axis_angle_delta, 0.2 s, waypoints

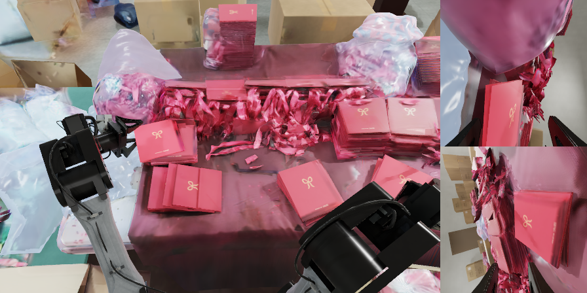R 243 -488 131, 65 -61 -45, -32 31 -90, 34. L 555 232 62, 63 -72 -27, 13 -25 96, 74. Camera -114 1 749, 65 -3 -76, -5 -100 0

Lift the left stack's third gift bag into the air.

right position: 0.0 0.0 0.0; rotation: -0.89 0.40 -0.23 0.1; gripper: 3.4
left position: 0.1 0.2 0.2; rotation: 0.78 -0.32 0.54 0.7; gripper: 7.5
